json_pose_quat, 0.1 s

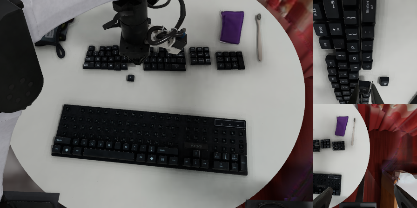R 280 -354 295, 45 2 -89, -1 -100 -3, 92. L 379 54 41, -1 2 -100, -100 0 1, 16. Camera 26 -13 535, 42 3 -91, 3 -100 -2
{"right": {"position": [0.280, -0.354, 0.295], "rotation": [0.013, -0.972, 0.006, -0.234], "gripper": 0.092}, "left": {"position": [0.379, 0.054, 0.041], "rotation": [0.005, -0.709, 0.705, 0.012], "gripper": 0.016}}

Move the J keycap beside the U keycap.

{"right": {"position": [0.280, -0.354, 0.296]}, "left": {"position": [0.377, 0.053, 0.041], "rotation": [0.002, -0.704, 0.710, 0.010], "gripper": 0.013}}
